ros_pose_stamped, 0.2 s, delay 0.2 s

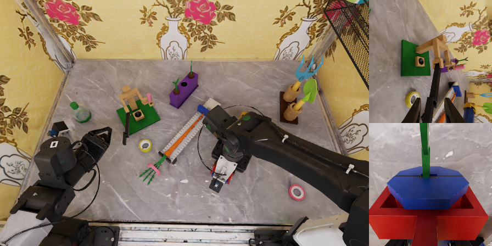R 230 -131 90, 9 -4 -99, 48 88 1, 48. L 282 249 166, 87 -21 -44, 25 -58 78, 30. Camera 10 -9 726, 49 3 -87, 2 -100 -2
right_pose: {position: {x: 0.2304, y: -0.1313, z: 0.0898}, orientation: {x: 0.250, y: 0.967, z: -0.010, w: 0.049}}
right_gripper: {position: 0.0480}
left_pose: {position: {x: 0.2820, y: 0.2487, z: 0.1656}, orientation: {x: 0.780, y: 0.333, z: 0.426, w: 0.315}}
left_gripper: {position: 0.0298}

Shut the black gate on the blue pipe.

right_pose: {position: {x: 0.2235, y: -0.1253, z: 0.1229}, orientation: {x: 0.256, y: 0.964, z: 0.046, w: 0.056}}
right_gripper: {position: 0.0053}
left_pose: {position: {x: 0.2821, y: 0.2486, z: 0.1666}, orientation: {x: 0.779, y: 0.333, z: 0.427, w: 0.316}}
left_gripper: {position: 0.0300}
